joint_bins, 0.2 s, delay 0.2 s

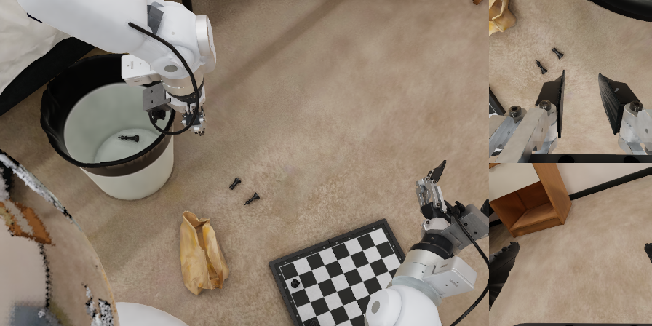R joints -49 75 -2 82 42 3 15, 669 -69 315, 96 23 -16, 16 -92 -37, 101. L joints -54 -41 130 -98 86 -33 -2, 437 366 250, 14 2 -99, 63 77 10, 30. Camera 122 -76 1142, 32 32 -89, 71 -70 0

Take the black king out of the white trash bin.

128 128 128 128 128 128 128 255 104 122 156 128 143 125 106 78
